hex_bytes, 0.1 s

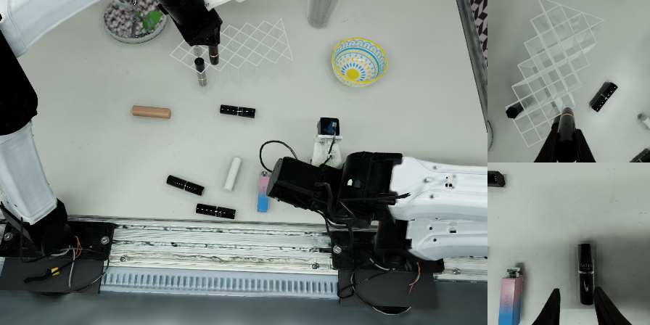R 134 648 233, -2 87 50, 100 4 -3, 35. L -55 546 474, 33 93 17, 48 -1 -88, 19. Camera 699, 1 92 38, 100 -1 0

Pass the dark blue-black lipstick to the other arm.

8008008008008008009CD800800800800800800F1B
